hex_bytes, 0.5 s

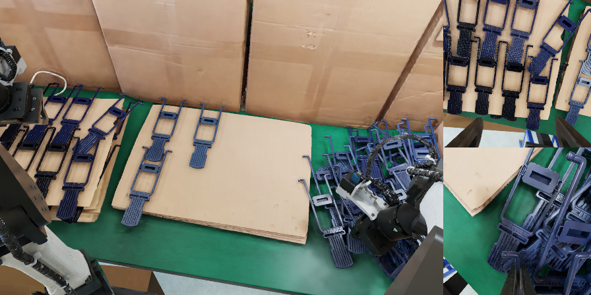R 277 663 279, -30 93 23, 79 10 61, 4. L -387 499 441, -1 94 33, 100 -1 7, 76. Camera 728, 0 80 60, 100 0 0

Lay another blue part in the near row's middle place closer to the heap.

9087C95357F48047FBFFF8008008008008008002FD
